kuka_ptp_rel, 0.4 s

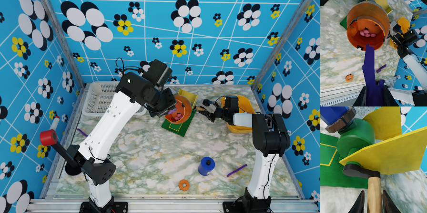R joints 2 122 70 13 -45 -51, 504 -170 61, 53 72 -44, 85 -42 32, 28. L joints -38 102 131 -85 11 -60, 290 33 338, 29 -48 -83, 23 -80 55, 27. Camera -126 86 876, 62 -2 -78, -1 -100 2

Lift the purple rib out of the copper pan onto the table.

R: PTP_REL {A1 0.03, A2 0.36, A3 1.22, A4 -1.34, A5 -0.55, A6 -0.16}
R: GRIP(27.5)
L: PTP_REL {A1 -6.62, A2 -8.84, A3 -16.63, A4 5.76, A5 -8.28, A6 -2.96}
L: GRIP(0.0)
